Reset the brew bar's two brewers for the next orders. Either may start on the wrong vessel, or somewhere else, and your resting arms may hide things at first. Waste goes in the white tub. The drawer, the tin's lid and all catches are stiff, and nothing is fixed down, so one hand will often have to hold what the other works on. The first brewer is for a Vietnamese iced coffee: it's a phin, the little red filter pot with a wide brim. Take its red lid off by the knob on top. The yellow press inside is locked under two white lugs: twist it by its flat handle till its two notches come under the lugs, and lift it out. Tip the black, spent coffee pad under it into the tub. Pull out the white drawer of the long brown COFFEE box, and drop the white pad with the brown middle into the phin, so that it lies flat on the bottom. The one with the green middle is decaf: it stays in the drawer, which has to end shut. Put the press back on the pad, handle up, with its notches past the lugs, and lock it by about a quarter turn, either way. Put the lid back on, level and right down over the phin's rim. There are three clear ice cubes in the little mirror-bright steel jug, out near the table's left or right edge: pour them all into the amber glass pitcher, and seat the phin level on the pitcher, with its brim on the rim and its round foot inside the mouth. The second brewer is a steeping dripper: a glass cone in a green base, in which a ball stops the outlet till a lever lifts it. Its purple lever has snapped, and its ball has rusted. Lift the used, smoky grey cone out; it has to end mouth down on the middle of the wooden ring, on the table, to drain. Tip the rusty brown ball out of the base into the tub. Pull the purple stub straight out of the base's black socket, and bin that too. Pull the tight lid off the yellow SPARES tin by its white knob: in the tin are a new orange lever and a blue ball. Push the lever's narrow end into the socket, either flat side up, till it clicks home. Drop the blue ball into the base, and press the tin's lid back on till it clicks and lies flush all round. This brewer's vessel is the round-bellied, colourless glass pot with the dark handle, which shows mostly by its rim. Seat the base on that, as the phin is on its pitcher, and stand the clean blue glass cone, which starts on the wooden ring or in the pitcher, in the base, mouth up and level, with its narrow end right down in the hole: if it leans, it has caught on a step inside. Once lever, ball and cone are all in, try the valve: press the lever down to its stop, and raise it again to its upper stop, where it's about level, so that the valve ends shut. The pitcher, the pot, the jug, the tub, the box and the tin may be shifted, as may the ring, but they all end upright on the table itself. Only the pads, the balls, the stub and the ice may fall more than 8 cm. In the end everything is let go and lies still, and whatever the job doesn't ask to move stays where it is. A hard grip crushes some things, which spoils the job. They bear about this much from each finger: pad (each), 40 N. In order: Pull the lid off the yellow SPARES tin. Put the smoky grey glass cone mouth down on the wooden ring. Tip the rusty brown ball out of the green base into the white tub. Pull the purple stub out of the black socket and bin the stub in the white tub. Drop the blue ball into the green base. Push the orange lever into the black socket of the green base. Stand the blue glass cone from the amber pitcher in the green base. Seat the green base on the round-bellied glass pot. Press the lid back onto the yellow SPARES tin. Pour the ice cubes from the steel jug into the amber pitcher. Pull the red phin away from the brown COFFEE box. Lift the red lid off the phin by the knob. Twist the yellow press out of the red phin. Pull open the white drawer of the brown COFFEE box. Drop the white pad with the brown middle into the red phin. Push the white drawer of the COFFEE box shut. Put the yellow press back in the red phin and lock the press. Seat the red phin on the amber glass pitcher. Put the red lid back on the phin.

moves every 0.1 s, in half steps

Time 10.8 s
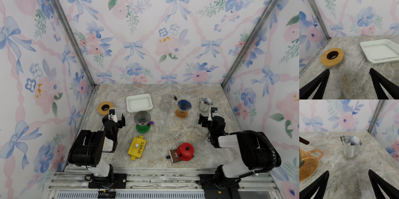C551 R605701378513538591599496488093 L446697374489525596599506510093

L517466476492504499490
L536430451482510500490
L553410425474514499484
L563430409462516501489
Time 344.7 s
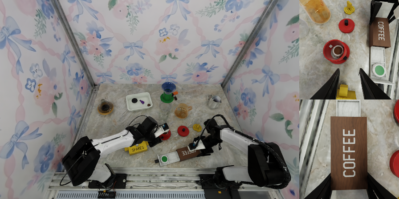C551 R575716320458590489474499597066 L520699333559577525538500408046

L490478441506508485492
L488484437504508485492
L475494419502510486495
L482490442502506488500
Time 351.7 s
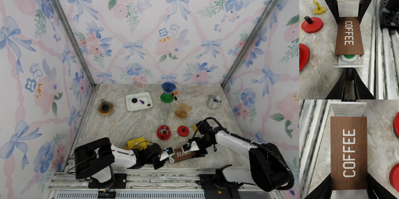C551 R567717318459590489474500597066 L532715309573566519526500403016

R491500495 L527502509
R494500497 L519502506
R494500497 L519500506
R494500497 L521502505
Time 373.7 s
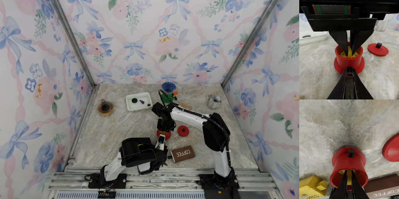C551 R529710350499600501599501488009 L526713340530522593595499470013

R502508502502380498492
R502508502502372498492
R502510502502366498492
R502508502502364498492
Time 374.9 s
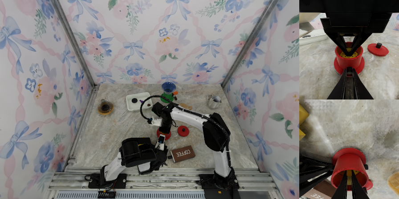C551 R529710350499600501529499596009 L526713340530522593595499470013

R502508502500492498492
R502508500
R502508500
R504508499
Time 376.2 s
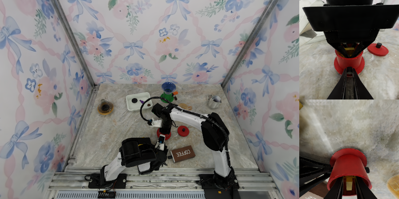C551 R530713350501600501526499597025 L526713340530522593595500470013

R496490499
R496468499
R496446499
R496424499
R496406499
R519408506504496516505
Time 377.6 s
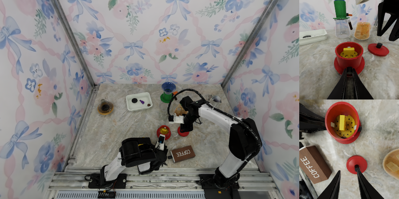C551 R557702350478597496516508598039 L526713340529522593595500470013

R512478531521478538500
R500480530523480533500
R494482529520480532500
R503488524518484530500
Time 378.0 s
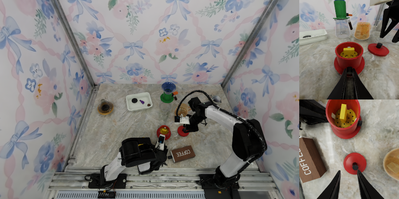C551 R562705351467594496508507599039 L526713340529522593595500470013

R508486527518488526500
R499484526517490524500
R495482523517490522500
R495482523515492520500
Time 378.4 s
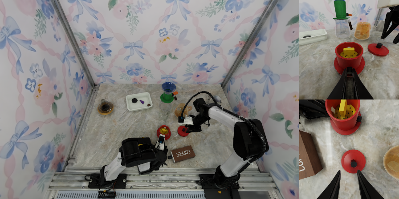C551 R566707352462592496504505600039 L526713340529522593595500470013

R497484521514494518500
R497484523513494519500
R497486521512494517500
R493482521512496515500
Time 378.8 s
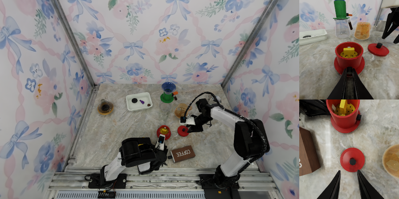C551 R567707353458591497502504600039 L526713340529522593595500470013

R488484518510496513500
R486484516509498511500
R486484516508498511500
R488484516508500511500
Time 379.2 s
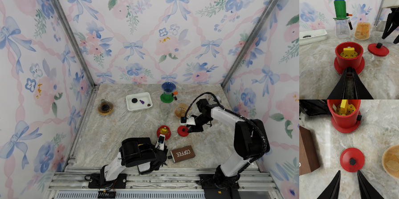C551 R567707353457590497500503600039 L526713340529522593595500470013

R488482516508500511500
R490484515507500509500
R492486513507500505500
R495488511504500503500
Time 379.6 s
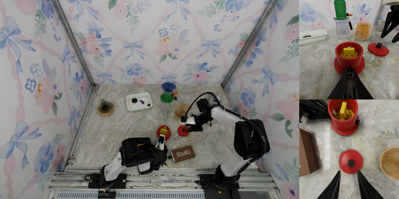C551 R566707354454589499500502600039 L526713340529522593595500470013

R497490508
R499490508
R499492506
R501494506
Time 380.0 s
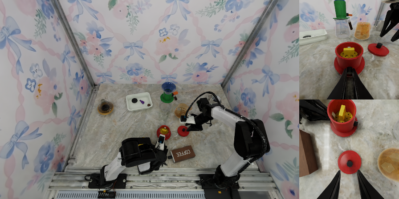C551 R566706355453588500500500600039 L526713340529522593595500470013

hold
hold
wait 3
R494512499
R488522502
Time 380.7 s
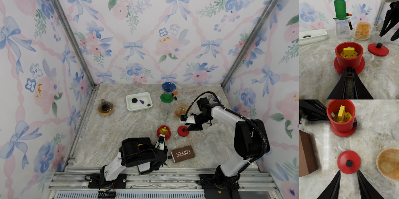C551 R566706355453588501500499600039 L526713340529522593595500470013

R486526502
R486534498
R485540492
R484546488494500497500
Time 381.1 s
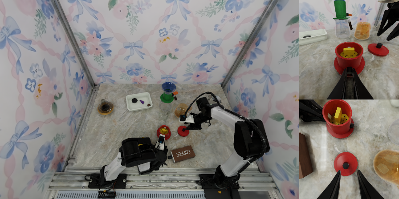C551 R564706357452588504500496600039 L526713340529522593595500470013

R488546487492502497500
R488544487492502497500
R491544489492502497500
R488544487492500497500
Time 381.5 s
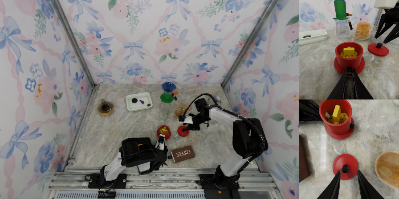C551 R563709357452588504500496600039 L526713340529522593595500470013

R490542485492500497500
R494536485492500497500
R496532484492502497500
R496530484492502497500
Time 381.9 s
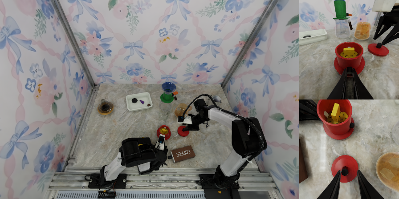C551 R562710358452588504500496600039 L526713340529522593595500470013

R498530482492502497500
R498530482491500495500
R498524486492500497500
R499514494
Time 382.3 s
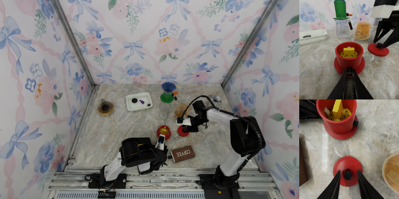C551 R562713356452588501500499600039 L526713340529522593595500470013

R502506498
R502502500500500498461
R502502500500500498461
R502500500502500498482
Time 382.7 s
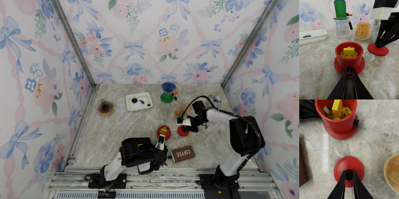C551 R562714356453588500501500600018 L526713340529522593595500470013

R502500500502500498483
R502500500500500498483
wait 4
R500468498
R498438498
R483404494502496502490
R467374496509494505490
R440370488511488511490
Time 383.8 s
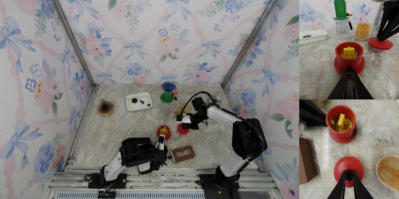C551 R559703356454589501498498600018 L526713340529522593595500470013

R420380478512484513490
R412420471508484513490
R410450473508486513490
R417468481508488515490
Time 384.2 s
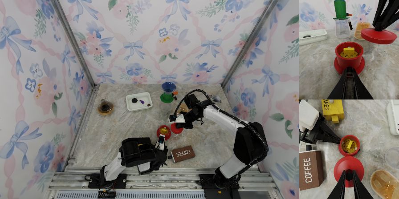C551 R545694350452588498487495599018 L526713340529522593595500470013

R441470498510494515490
R450478506512496515490
R453486510512496515490
R452494506510494515490
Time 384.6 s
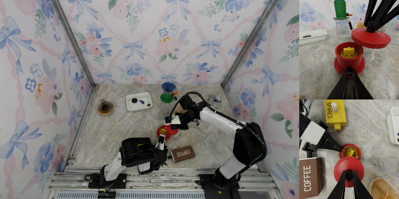C551 R538693348450586499483491598018 L526713340529522593595500470013

R456500504508494513490
R464502505508496511490
R469502506506496511490
R471502506505496509490
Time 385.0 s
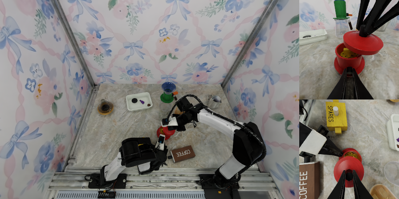C551 R534695348448585500480488597018 L526713340529522593595500470013

R473502508505496509490
R472502506503496510490
R472502506503498510490
R479500507503498508490
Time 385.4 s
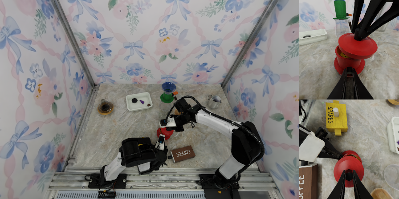C551 R531696347447585500479487597018 L526713340529522593595500470013

R483496506503500508490
R487494508503500508490
R489494509503500508490
R491494507503500508490
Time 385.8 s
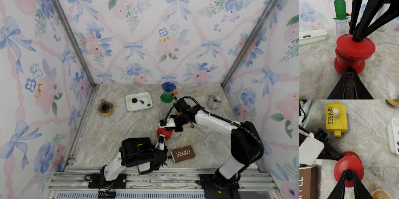C551 R531696347447585500479486597018 L526713340529522593595500470013

R491494507501500506490
R493494505501500506490
R493494505
R494494503
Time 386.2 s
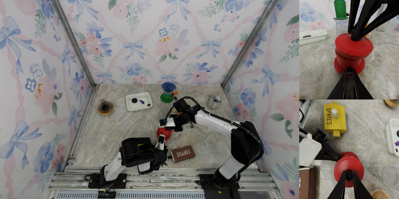C551 R530696348446584501479485597018 L526713340529522593595500470013

R496494501
R496496501
R498496500
hold
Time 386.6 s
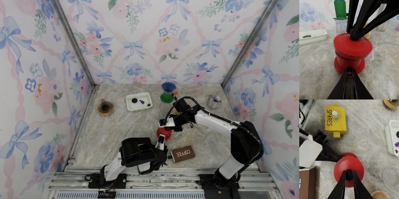C551 R529696348445583501479486597018 L526713340529522593595500470013

hold
hold
R500506502
R500516502498498500490
R502524502
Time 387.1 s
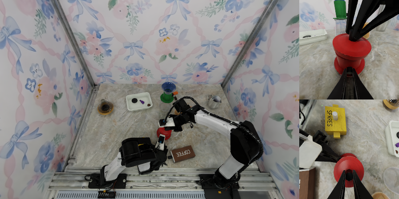C551 R529697348444583500479486597018 L526713340529522593595500470013

R504528501496498501490
R506524501
R506516499
R506512497
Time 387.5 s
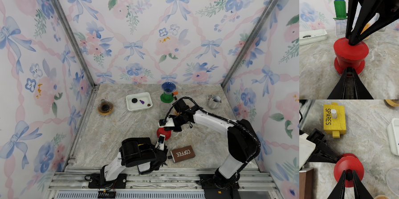C551 R529699349444583499479487597018 L526713340529522593595500470013

R505510495
R505510495
R507510495
R505508495
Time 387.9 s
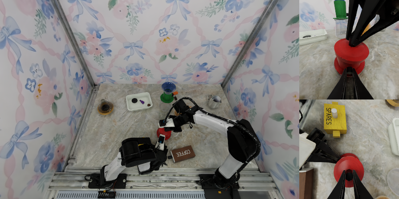C551 R529700348444583498479487597018 L526713340529522593595500470013

R500504502
R495502505
R491502509
R487502512
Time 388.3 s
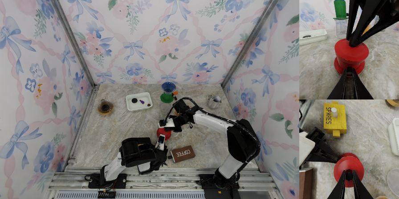C551 R529700349443582498479487597018 L526713340529522593595500470013

R489502511
R493502509
R495504509497502494490
R495506509492502489490
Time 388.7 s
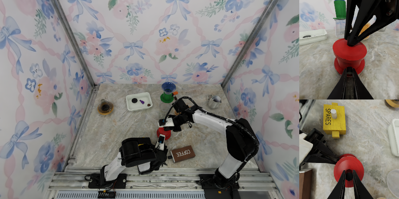C551 R528700349443582497478488597018 L526713340529522593595500470013

R495508509488502485490
R497510508488502483490
R501508506492502485490
R501508504496502488490
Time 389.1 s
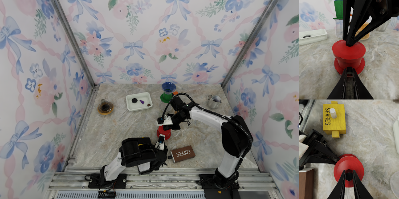C551 R528700350447584492478496597018 L526713340529522593595500470013

R501506504501502492490
R501506504501502492490
R501506504501502492490
R501506504501502492490
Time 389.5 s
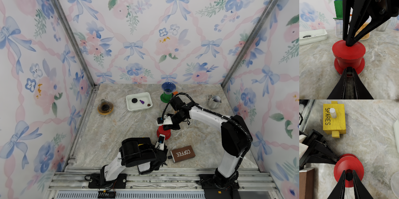C551 R528700350447585491478496597018 L526713340529522593595500470013

R501506504501502492490
R503504504501502494490
R503504504
R502504502
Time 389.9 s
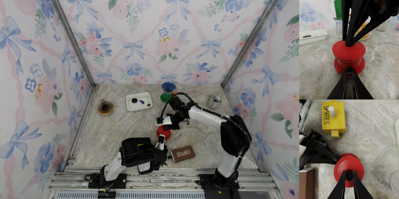C551 R527700350449586492478497598018 L526713340529522593595500470013

R502504502
R502502502
R502502502
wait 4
R502502502502500500524
R502502502502500500524
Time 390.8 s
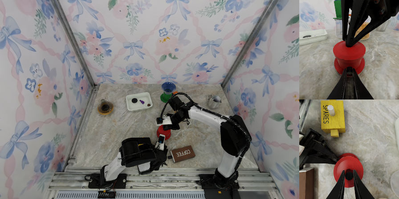C551 R528701351450587493479496598030 L526713340529522593595500470013

R502502500500500500520
R497494494
R497492492
R497492492
R505468493
R513446494
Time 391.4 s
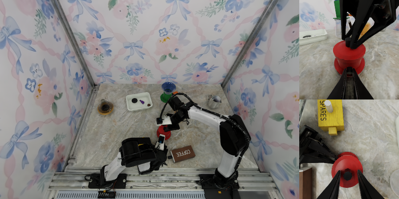C551 R528702351452587493479496598040 L526713340529522593595500470013

R538432495499506504500
R561422500501514506500
R576420498503520508500
R558440492501514506500
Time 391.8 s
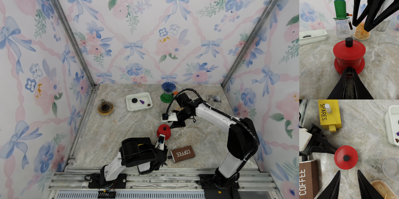C551 R537693353451587499487494599040 L526713340529522593595500470013

R556456485497514504500 L502480502
R560462484494516503500 L502460502
R574456482494520503500 L504440503
R559456486499516504500 L501446504
